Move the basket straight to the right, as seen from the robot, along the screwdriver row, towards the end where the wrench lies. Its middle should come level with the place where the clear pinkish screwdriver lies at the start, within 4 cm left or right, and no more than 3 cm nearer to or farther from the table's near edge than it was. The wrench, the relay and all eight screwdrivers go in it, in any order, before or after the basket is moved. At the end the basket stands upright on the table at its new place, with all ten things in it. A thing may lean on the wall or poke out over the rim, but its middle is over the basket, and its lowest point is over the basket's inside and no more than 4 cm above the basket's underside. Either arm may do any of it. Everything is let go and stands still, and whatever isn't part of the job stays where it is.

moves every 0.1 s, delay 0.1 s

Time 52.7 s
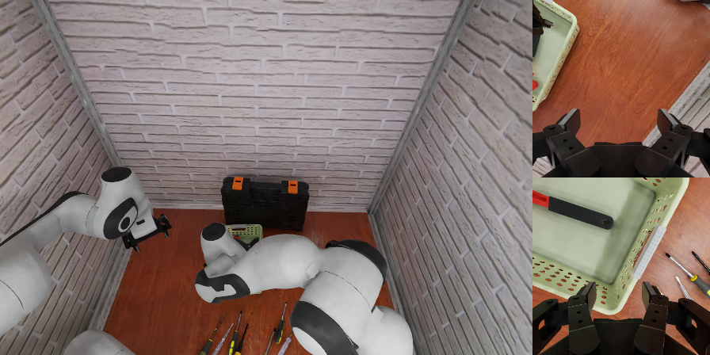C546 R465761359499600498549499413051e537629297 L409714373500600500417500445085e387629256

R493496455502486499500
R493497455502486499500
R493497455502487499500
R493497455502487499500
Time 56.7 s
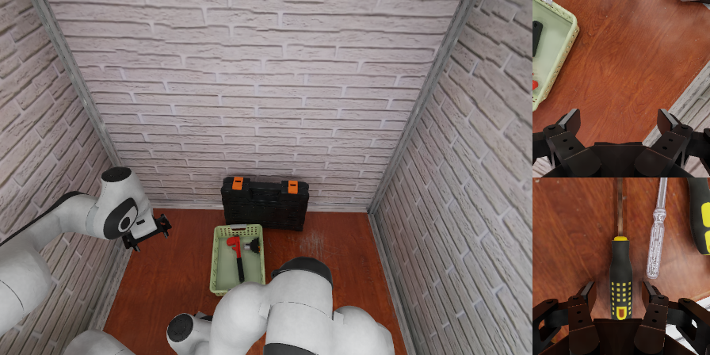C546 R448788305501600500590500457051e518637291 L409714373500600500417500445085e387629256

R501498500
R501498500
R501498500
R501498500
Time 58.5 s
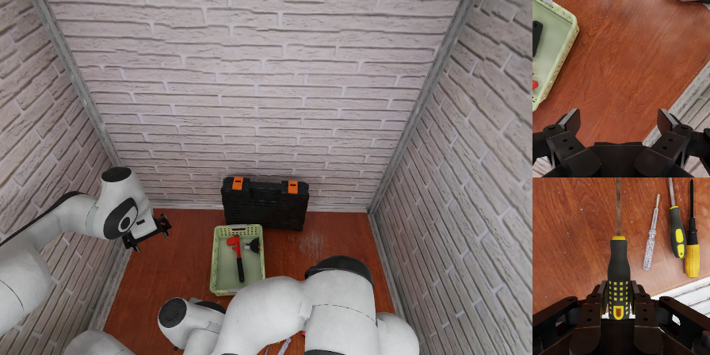C546 R448763311500600503593501463024e535627286 L409714373500600500417500445085e387629256

R525487536497493500490
R524499538497493499490
R523504539497493499490
R521504539496493499490
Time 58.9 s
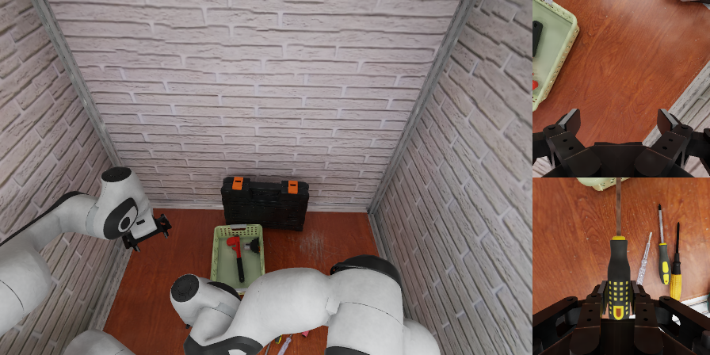C546 R455756323500600503595501469024e543624286 L409714373500600500417500445085e387629256

R520503539496493500490
R519503539497493500490
R518503539497493500490
R517503539497493500490
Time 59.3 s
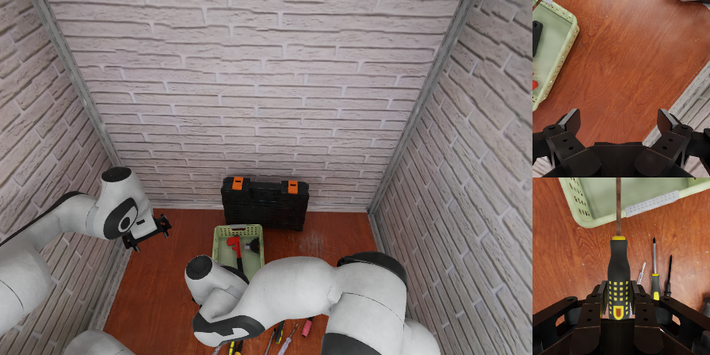C546 R462757336500600503597500475024e544624288 L409714373500600500417500445085e387629256

R516503540497492500490
R515503542497492500490
R514503543497493500490
R513504544497493500490
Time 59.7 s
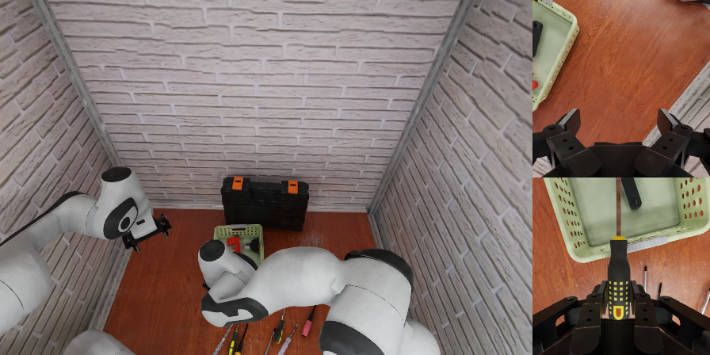C546 R469756348500600503598500482024e546624290 L409714373500600500417500445085e387629256

R512506544496493500490
R511507544496493500490
R511509544496493500490
R511511545496493500490
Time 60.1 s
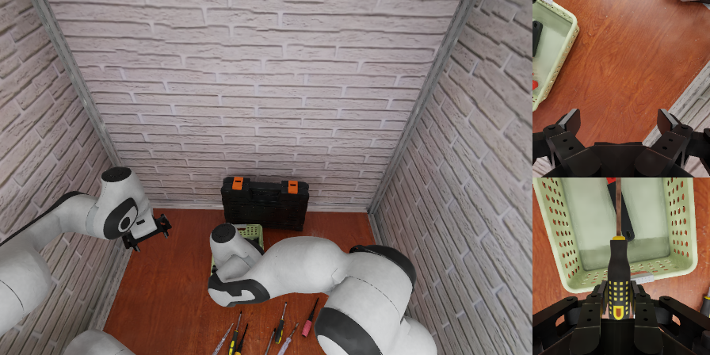C546 R475755361500600503599500488024e546625294 L409714373500600500417500445085e387629256

R511515544496493500490
R511518544496493500490
R510525542497493500490
R509530541497493500490
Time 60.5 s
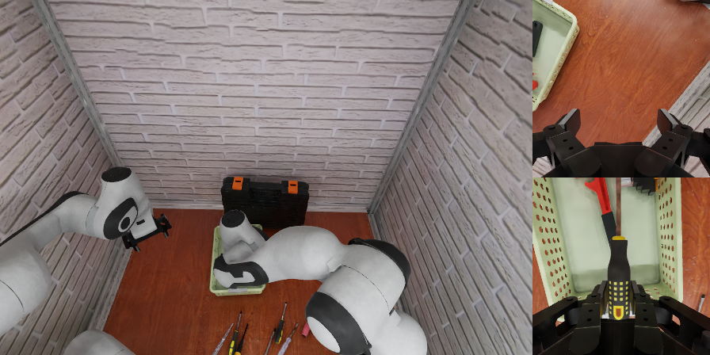C546 R481757373500600503600500494024e544627299 L409714373500600500417500445085e387629256

R506538536497493500490
R502542531497493501490
R498537523497494501490
R496535517498495502490
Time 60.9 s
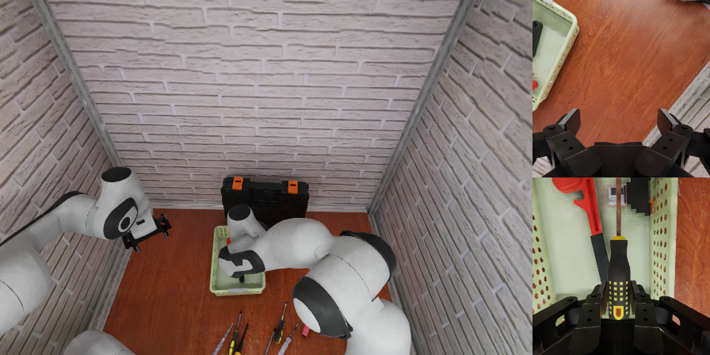C546 R485764382502600502600498500024e540630306 L409714373500600500417500445085e387629256

R494531512498497502490
R494527509498497503490
R494524508498498502490
R494520507498498502490
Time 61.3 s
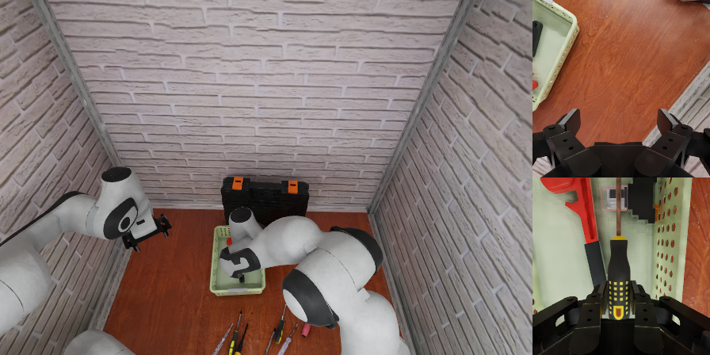C546 R486772385502600501600498503024e536634310 L409714373500600500417500445085e387629256

R494518506498498502490
R493518506498498503490
R493518505498499503490
R494519505498499503490
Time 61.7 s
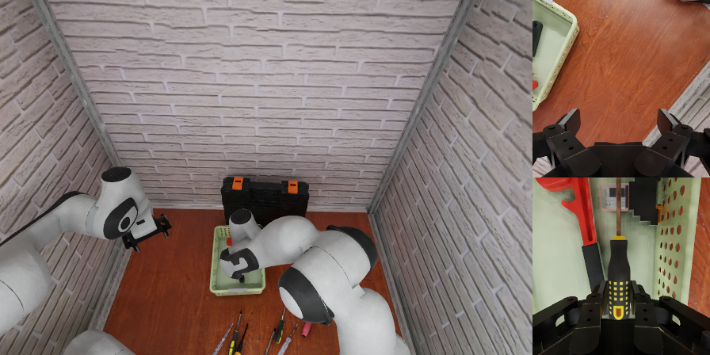C546 R486775385502600501600498504024e534635312 L409714373500600500417500445085e387629256

R494519505498499503490
R494516505498499502490
R494513505498499502490
R493511505499499502490
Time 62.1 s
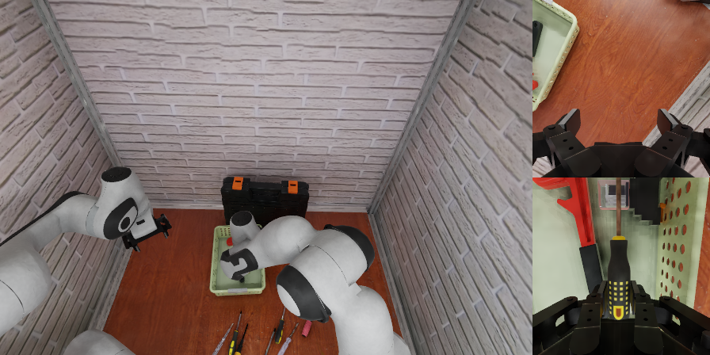C546 R486777385502600501600498504024e533636314 L409714373500600500417500445085e387629256

R493509505499499503490
R494509504499499503490
R494509503498499502490
R496509503
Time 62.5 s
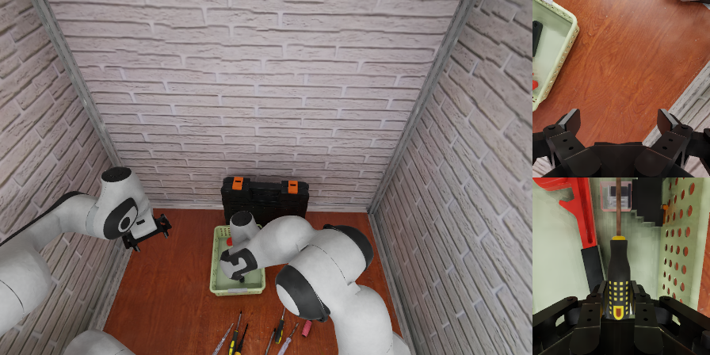C546 R485778386501600501600499504024e533637314 L409714373500600500417500445085e387629256

R497507503
R498504502
hold
hold
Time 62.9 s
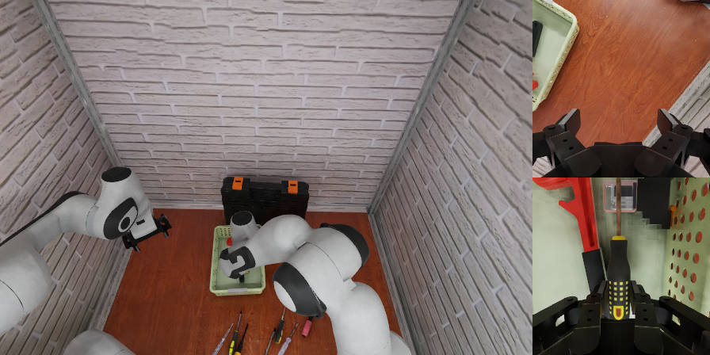C546 R484780387500600500600500504024e532639316 L409714373500600500417500445085e387629256

R500497499
R501497499
R501497498
R501497498
R501497498
R501497498
R501497498
R501497498
R501497498500500500514
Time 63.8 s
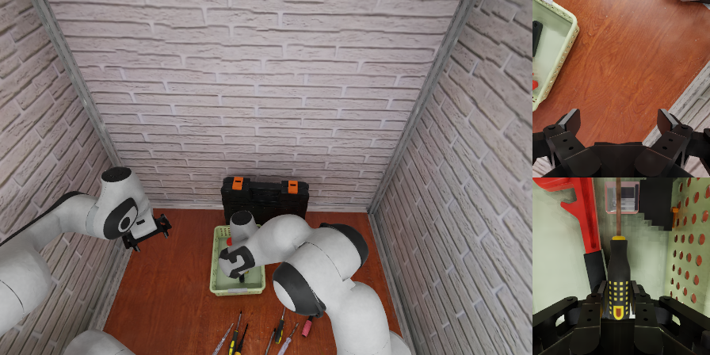C546 R484780387500600500600500504024e532639316 L409714373500600500417500445085e387629256

R502498498500500500513
R501484495500500500513
R501471493500501500509
R498457481500504500500
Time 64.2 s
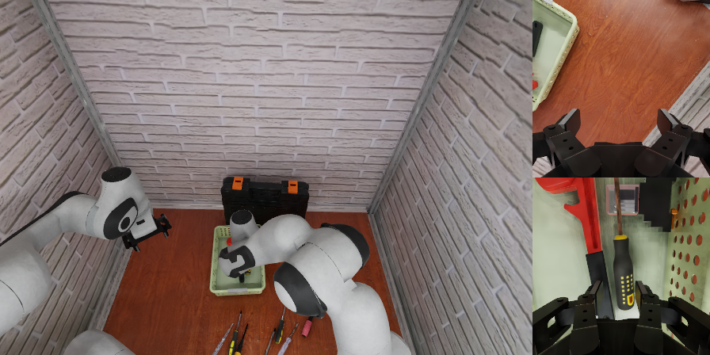C546 R484778387500600500600500504037e533638315 L409714373500600500417500445085e387629256

R495448470500507500500
R493454460500509499500
R492464454500510499500
R492478452501509498500
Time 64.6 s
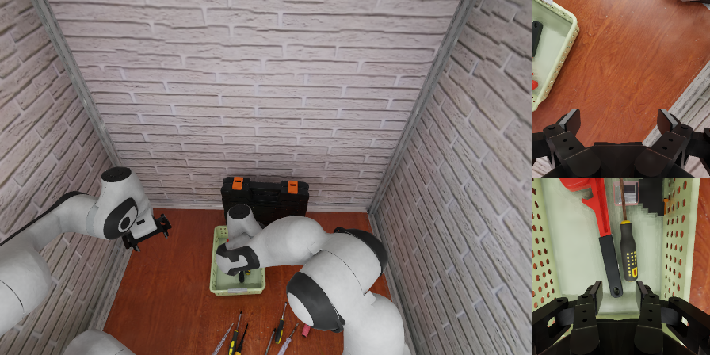C546 R481765381498600499600502499037e538631307 L409714373500600500417500445085e387629256

R493488452501509498500
R494496454501509497500
R494499455502509497500
R493499456502509497500
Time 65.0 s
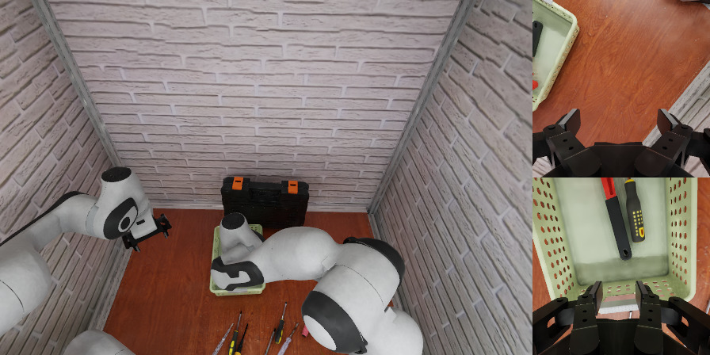C546 R477760366498600498600502491037e543627298 L409714373500600500417500445085e387629256

R492499457502509498500
R491498457503509498500
R491498458503509499500
R490498458503509499500
